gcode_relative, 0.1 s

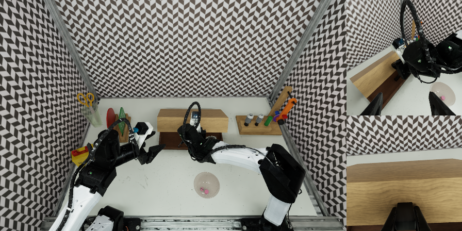R 395 -23 159, 89 -3 -45, -4 -100 -2, 22. L 236 125 305, 56 -79 -26, -82 -58 -1, 64. Camera -119 57 879, 63 1 -77, 0 -100 -2

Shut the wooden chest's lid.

T1 G91 G1 X-6.0 Y0.6 Z-10.4 A0.0 B0.0 C0.0 S17.2
T2 G91 G1 X0.0 Y0.0 Z0.0 A0.0 B0.0 C0.0 S64.8
